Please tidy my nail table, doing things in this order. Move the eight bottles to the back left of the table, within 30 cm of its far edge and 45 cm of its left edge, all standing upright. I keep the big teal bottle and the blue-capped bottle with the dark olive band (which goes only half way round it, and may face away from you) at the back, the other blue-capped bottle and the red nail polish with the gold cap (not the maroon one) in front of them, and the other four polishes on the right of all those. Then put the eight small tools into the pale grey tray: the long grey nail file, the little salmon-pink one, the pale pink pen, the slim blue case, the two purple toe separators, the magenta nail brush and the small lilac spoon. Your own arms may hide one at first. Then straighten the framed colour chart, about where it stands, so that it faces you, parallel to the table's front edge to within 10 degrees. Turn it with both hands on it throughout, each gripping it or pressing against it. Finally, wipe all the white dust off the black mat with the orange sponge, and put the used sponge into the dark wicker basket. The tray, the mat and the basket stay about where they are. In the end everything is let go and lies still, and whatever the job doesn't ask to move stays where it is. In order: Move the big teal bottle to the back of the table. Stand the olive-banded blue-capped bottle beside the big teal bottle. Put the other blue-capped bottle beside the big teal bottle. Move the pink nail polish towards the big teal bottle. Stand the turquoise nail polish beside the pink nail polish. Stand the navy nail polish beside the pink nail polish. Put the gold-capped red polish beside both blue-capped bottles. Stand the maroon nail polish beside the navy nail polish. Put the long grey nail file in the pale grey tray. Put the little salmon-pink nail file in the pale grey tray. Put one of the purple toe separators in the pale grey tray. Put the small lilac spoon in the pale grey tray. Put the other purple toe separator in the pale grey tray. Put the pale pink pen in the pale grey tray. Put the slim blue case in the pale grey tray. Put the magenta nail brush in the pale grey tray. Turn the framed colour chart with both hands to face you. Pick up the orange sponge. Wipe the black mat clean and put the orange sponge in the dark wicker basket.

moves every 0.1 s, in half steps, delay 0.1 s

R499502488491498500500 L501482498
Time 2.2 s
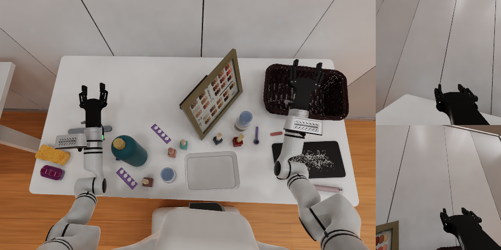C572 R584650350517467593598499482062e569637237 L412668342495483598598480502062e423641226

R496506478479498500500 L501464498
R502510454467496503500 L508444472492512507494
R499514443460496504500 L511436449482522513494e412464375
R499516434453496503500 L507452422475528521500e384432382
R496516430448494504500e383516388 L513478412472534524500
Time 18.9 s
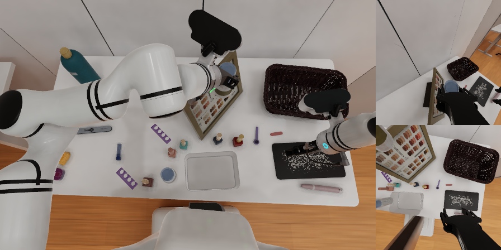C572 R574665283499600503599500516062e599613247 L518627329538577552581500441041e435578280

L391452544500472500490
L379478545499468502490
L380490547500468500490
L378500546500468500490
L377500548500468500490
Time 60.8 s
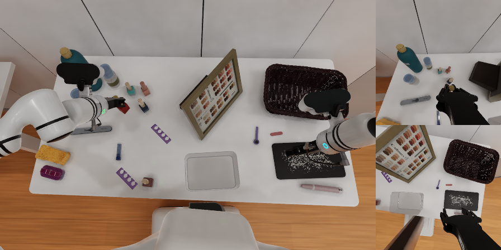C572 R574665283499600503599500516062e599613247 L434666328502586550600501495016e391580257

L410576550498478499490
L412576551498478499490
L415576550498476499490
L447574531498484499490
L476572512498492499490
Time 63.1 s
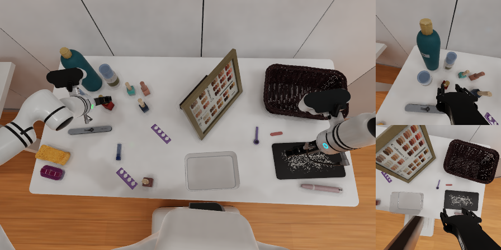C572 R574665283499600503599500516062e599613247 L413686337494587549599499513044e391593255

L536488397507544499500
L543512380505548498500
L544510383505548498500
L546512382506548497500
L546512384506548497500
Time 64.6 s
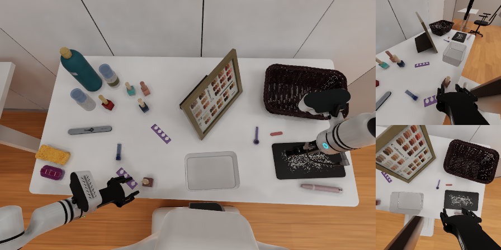C572 R574665283499600503599500516062e599613247 L448688260556577531550499413044e376581217

hold
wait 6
L511508508
L525516518
L538528522
L542538522
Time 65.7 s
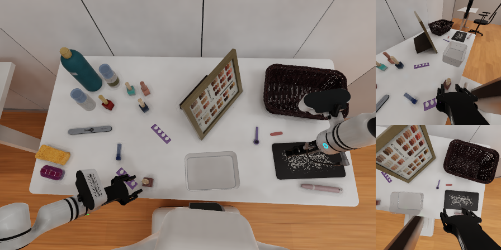C572 R574665283499600503599500516062e599613247 L451691262555577531549501413044e377584219

L536532517
L527524510
L512514504501500498460
L504504500501500498460
L501500498500500500470
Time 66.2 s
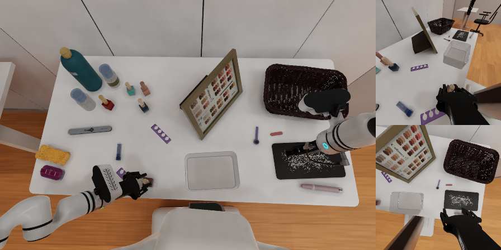C572 R574665283499600503599500516062e599613247 L457697265556577532549501413024e378594222

L501500498500500500484
L501500498500500500484
L500500500500500500484
L502482501
L500464500
L499456502
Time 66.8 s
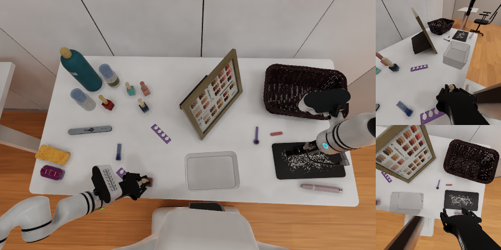C572 R574665283499600503599500516062e599613247 L457694265556577532549501413017e378593222

L497458501
L497474501
L497492501
hold
hold
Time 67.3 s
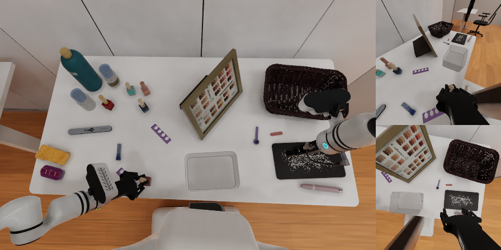C572 R574665283499600503599500516062e599613247 L457688265556577532549501413017e377587222

hold
L492500519500494500490
L488500536500488500490
L478500567500478500490
L473500590500470500490
L467500605500466500490
L467500609500464500490
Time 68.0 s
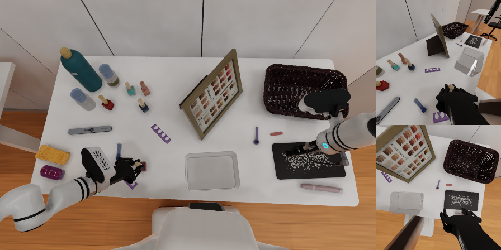C572 R574665283499600503599500516062e599613247 L452688278550577540562500421017e377588224

L467500614502464501490e510538523
L470498613501464498490e513542527
L469500610499464497490
L468500612500464500490
L469498615502464501490
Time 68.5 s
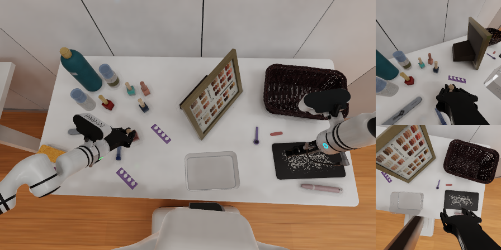C572 R574665283499600503599500516062e599613247 L441688310532577555586500450017e381597233

L471500614501464498490
L472502609501464498490
L473500608500466500490
L486524569500480500490
L498544538503490499490
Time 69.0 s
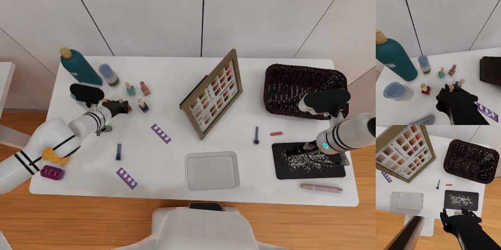C572 R574665283499600503599500516062e599613247 L433689337513577563598500479017e389606246

L501548507
L504534497
L502516496498502499528
L501508498497502501528
L499500502499500502522
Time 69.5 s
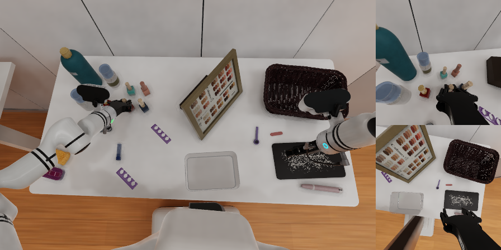C572 R574665283499600503599500516062e599613247 L433697340512577563598500482030e394611248

L498500499500500500505
hold
hold
hold
hold
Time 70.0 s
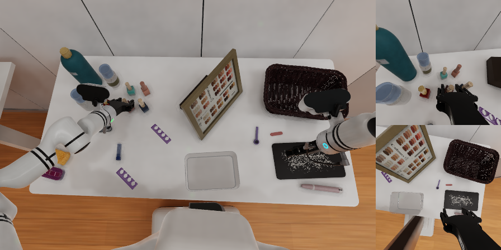C572 R574665283499600503599500516062e598614247 L433696340512577563598500482043e393610248

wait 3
R499508506500510500460 L498486490
R499516511500520500460 L497470480
R496530520500534500473 L486446467498506504496
R495540527499546502492e505492503 L474432455496512507495
R492546532499552502500e507488504 L455462461492526516500
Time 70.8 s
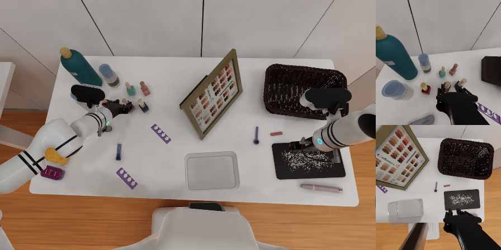C572 R573670286500600503600500496023e597615247 L432689335514578562598500478041e389604246

R498544533498554499500 L443500470486538522500
R496546534497554501500 L436510484486538522500
R491548534499552502500 L440506493488538519500
R494548533499554502500e482508513 L444506495486538518500
R492548532499554502500e481506515 L444510491485538519500
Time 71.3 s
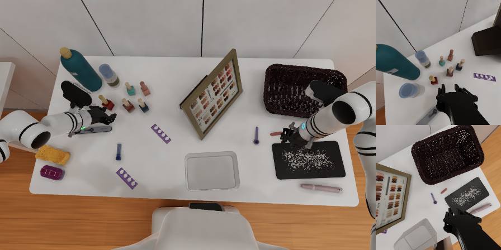C572 R573680294501600502588500452023e594617249 L420690326517587547584512446038e386584250

R496546534500554500500 L446518483483540518500
R492548532497552501500 L450524476482538517500
R491548534497552501500 L451524477482536517500
R491546534499554502500 L454522480483538518500
R491544534499552502500 L455520483483540518500
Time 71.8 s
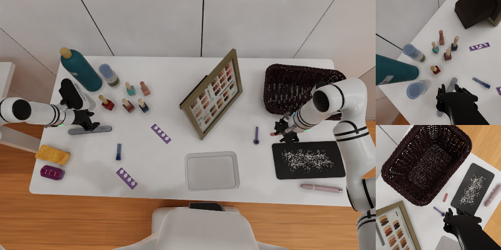C572 R572694303501600500548500412023e586619253 L403695320513596525550516415038e389589254

R493544530500550500500 L455520483483540518500
R492532523500538500500 L458518485486536518500
R493524517499526502500 L461518484486536518500
R496510512500512500500 L471514487488528514500
R498502504 L481510492493518510500
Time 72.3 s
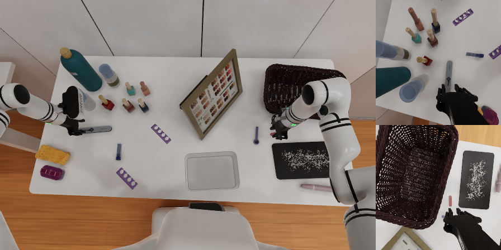C572 R571703309500600500515500401023e579620257 L391700315502600509514508401038e395594260

L492506498497508505500
hold
hold
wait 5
L510514503
L520528504
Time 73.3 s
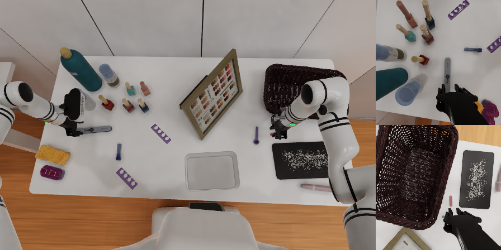C572 R570703309500600500515500401023e579620258 L389701315499600507508507401038e398596262

L527542505
L522550505
L515540501
L511526501
L504510502499500497462e519514508
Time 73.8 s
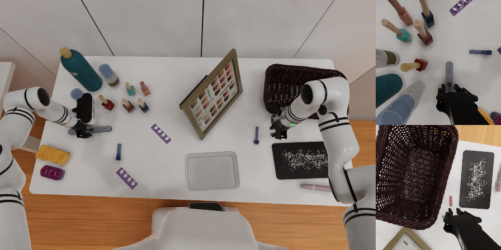C572 R570703309500600500515500401023e579620258 L393711315499600506508506401038e404602265

L504504502499498497462
L504502500500498500476
L504500500500500500480
L504500500501502498480
L503500499501500498480
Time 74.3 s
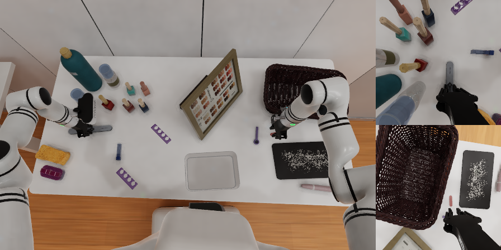C572 R570703309500600500515500401023e579620258 L393711316499600506508506401020e406603265

L503480499
L503460499
L493450501
L489448499
L491468500
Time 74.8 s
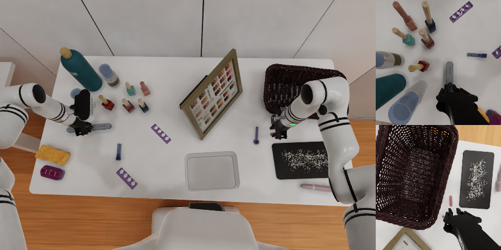C572 R570703309500600500515500401023e579620258 L395704316500600506509506401020e401598264

L491488500
L496498498
hold
L496498500
L496500500
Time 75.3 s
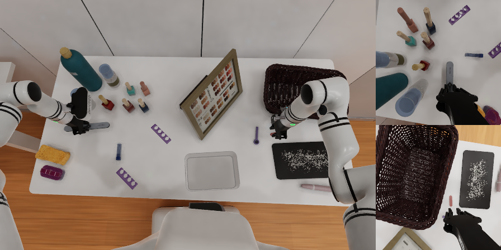C572 R570703309500600500515500401023e579620258 L394702316500600506508506401020e399595263

hold
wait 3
L517496493498502499490
L536492487498506499490
L569484476499510502490
L590480466499514502490
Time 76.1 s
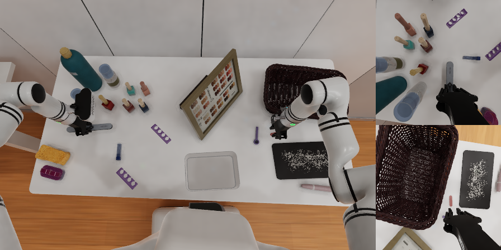C572 R570703309500600500515500401023e579620258 L399701314499600506507506400020e398593263

L610476463498520499490
L612474464500518500490
L616472464500520500490
L614472463498520499490
L615476461497518501490
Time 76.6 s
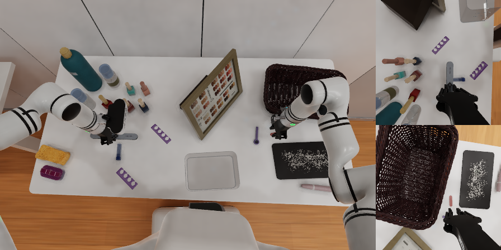C572 R570703309500600500515500401023e579620258 L427695304500600504495504400020e399585265

L617480458497520501490e542504531
L622482458498522499490e550510533
L621484460498518499490
L623488459498518499490
L622492458500520500490
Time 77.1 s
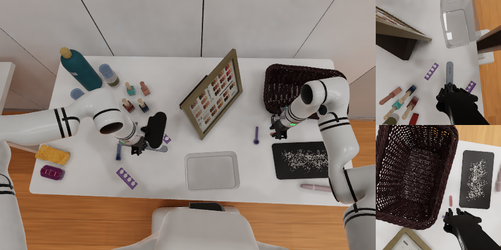C572 R570703309500600500515500401023e579620258 L456690293500600503482503402020e412585273

L623496456498520499490
L621498455497520501490
L623498456497518501490
L625498453498518499490
L623500452498518499490
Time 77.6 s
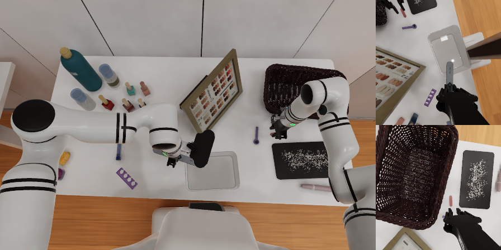C572 R570703309500600500515500401023e579620258 L486689283500600502468501405020e436588279

L621500451497518501490
L606518459497516501490
L589534464498514499490
L549556476498506499490
L518568487
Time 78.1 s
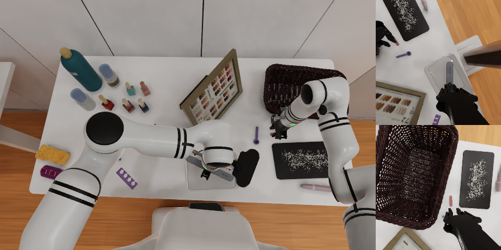C572 R570703309500600500515500401023e579620258 L511694274500600500456500410020e460593276

L498570495
L501564494
L501548494
L501534494
L502518496499500502514
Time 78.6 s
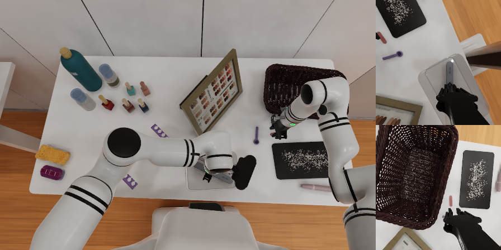C572 R570703309500600500515500401023e579620258 L512708274500600500456500410020e464602272

L500506496499500502513
L502500496500502500511
L502500496
hold
hold
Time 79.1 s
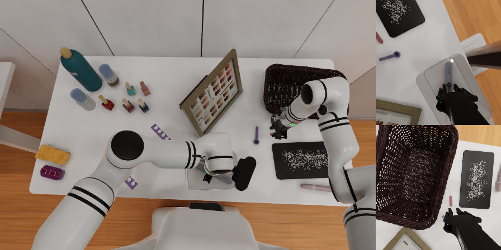C572 R570703309500600500515500401023e579620258 L512710273500600500455500410032e465603271

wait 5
R511518501 L500482500
R520536504 L500462500
R521546500 L504428500
R513546500500498500500 L502404501
R504528500 L469410511501504498511
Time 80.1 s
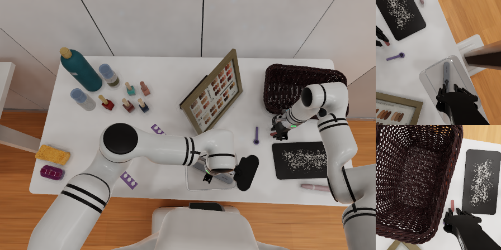C572 R573709310500600500515500401023e578620258 L512703273499600500456499410032e464599273

R501508498 L436428518500508500511
R499500502 L402462523500512500506
L390486523500514500500
L382504535501514503500
L391508544500514500500
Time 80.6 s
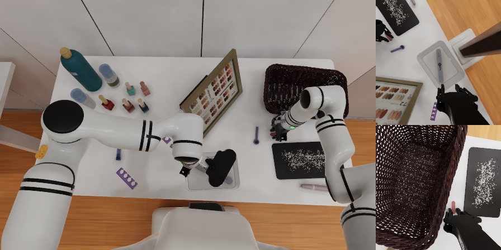C572 R574712310500600500516500401023e578620258 L492688277499600500446500416043e443588280

L401516563500512500500
L410522577500510500500
L430530590501510498500
L442536596500510500500
L454536596500508500500
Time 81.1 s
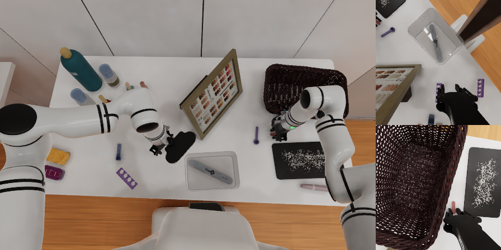C572 R574712310500600500516500401023e577620258 L471693293500600500434500425043e425588278

L465534588498506499500
L477526565498504499500
L487518543498502499500
L500510518
L505502503
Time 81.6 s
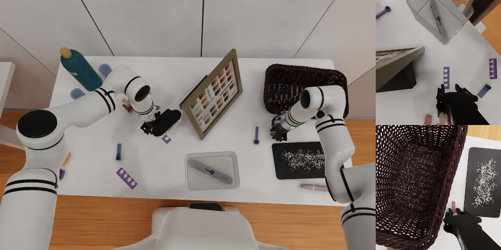C572 R574712310500600500516500401023e577620258 L461700314499600500428499431043e430595278

L506500497
L505500498
L504500500
L504498500
L503498499
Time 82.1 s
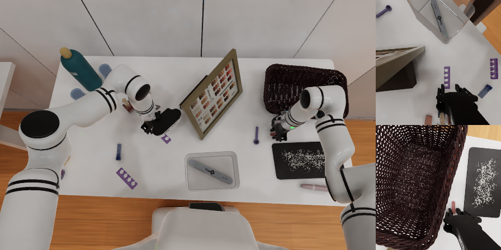C572 R574712310500600500516500401023e577620258 L462701314499600500428499430043e431596278

hold
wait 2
R502502501
R502504501
R500504500
R500506500
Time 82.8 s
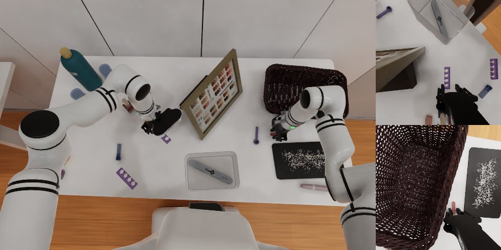C572 R574712310500600500516500401022e577620258 L462700314500600500428500430043e431596278

R500500500
hold
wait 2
R501504498500500500494
R501508498500500500494
R501506498
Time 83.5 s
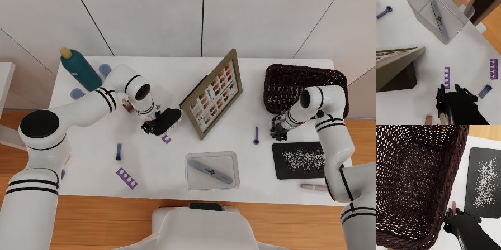C572 R574713310500600500516500401020e577620258 L462700314500600500428500430043e431596278

R502504496
R502504496
R502504496
R502504496
R502504496
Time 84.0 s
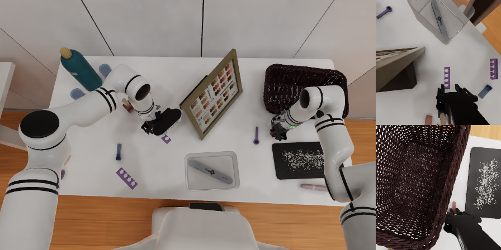C572 R574713311500600501516501401015e577620258 L462700314500600500428500430043e431596278

R502504496
R502504496
R503504495498500499485
R503504495498500499485
R500502496500500500489
R500502496500500500489
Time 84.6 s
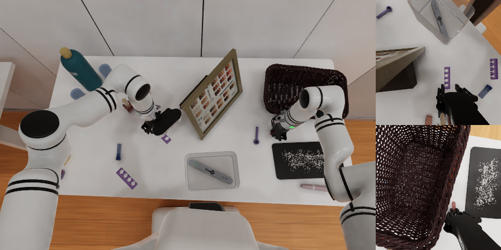C572 R574713311500600501516501401012e577620258 L462700314500600500428500430043e431596278

R502504496498500499489
R502482496
R500462496
R501448503
R500448504
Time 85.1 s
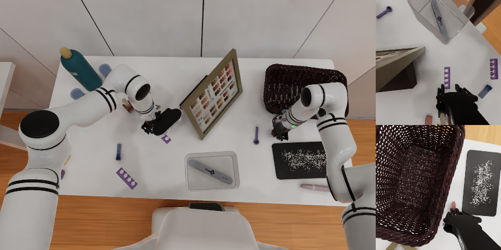C572 R574708310501600499516499401012e578619258 L462700314500600500428500430043e431596278

R503468504
R503488504
hold
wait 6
R482496491
R467492480500502500490
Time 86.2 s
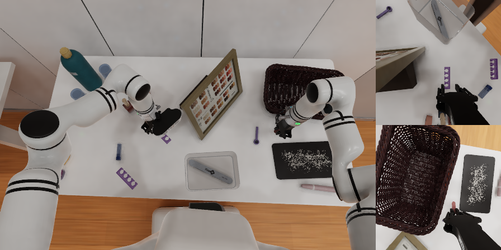C572 R574703310501600500516500401012e580619257 L462700314500600500428500430043e431596278

R438488463499502502490
R420484451500502500490
R404480442500500500490
R401478439500502500490
R398478440
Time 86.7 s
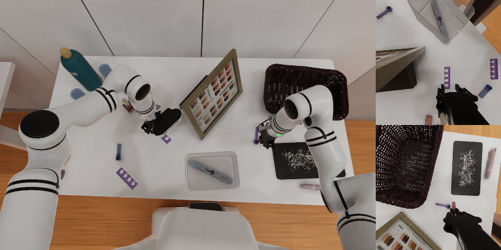C572 R558699300500600500512500401012e577625253 L462700314500600500428500430043e431596278

R397478439499502502490
R397476439
R395474442502500501490e460504506
R401488448502502501490e466500509
R411502451
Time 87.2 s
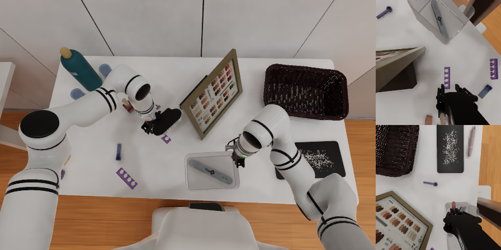C572 R530693283500600500506500400012e565631250 L462700314500600500428500430043e431596278

R446534469
R476558490
R501566498e526498498
R501562498e530492507
R507544504
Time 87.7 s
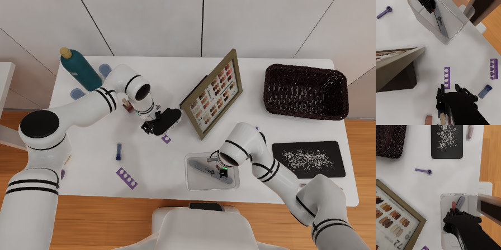C572 R520702277499600500507500400012e561633248 L462700314500600500428500430043e431596278

R502530501
R501516498500500500514
R501506498500500500512e508494506
R502502501501500498509e508492511
R500500504
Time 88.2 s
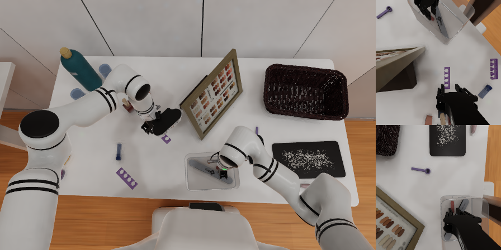C572 R521709277500600500506500400022e564632249 L462700314500600500428500430043e431596278

hold
hold
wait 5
R500480500 L508514493500498500500
R500462500 L515528485
R499430502 L516546479500498500500
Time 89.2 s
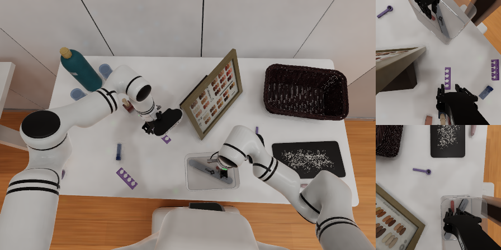C572 R521708277501600500506500400022e564631250 L462701314500600500429500430043e431596278

R502406501e514460546 L515556481
R519426519502476501500e535450550 L509544487
R541456538502454501500 L504528493
R551490541500454500500 L498514499500500500460
R551510541500454500500 L498506499500500500460
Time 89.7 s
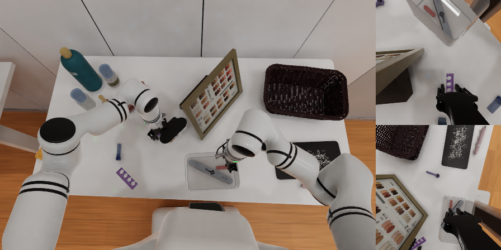C572 R525691282500600500528500404022e571622259 L465711311500600500429500429036e434602276

R554518540501454498500 L498502499502500501471
R555518538501454498500 L500502500502500501483
R554520535500454500500 L498482499500500500483
R556520536498454499500 L497462501500500500483
R556520536498454499500 L501450503
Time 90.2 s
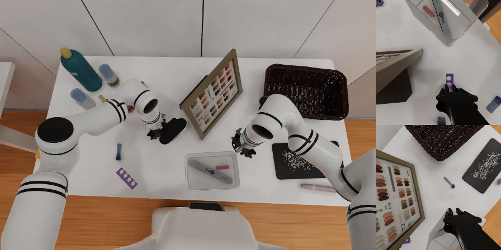C572 R538696292500600501569501428022e580616260 L465709310500600500430500429018e433601277

R552518539500454500500 L501448503
R551518541500454500500 L501468503
R552518539500454500500 L500488504
R548516537500456500500
R545514535500460500500
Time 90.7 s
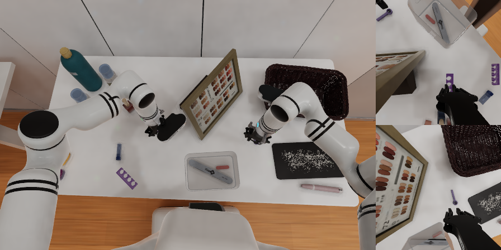C572 R551701302500600500594500467022e584611261 L465702311500600500429500429018e430596278

R532510526500472500500
R525508518500480500500
R510504507500490500500
R504500502
hold
